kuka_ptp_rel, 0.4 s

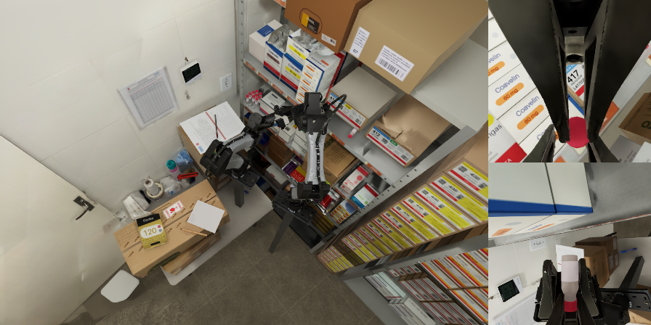R joints 32 74 101 -75 -10 69, 234 19 390, 46 49 -73, -36 -66 -67, 13. L joints -8 52 19 60 36 29, 264 26 374, 62 -69 38, -32 -66 -67, 32. Camera -493 -194 1407, 37 24 -90, 55 -84 0

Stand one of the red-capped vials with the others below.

R: GRIP(7.8)
L: PTP_REL {A1 -0.48, A2 1.16, A3 0.03, A4 0.62, A5 -0.61, A6 0.27}
L: GRIP(27.1)
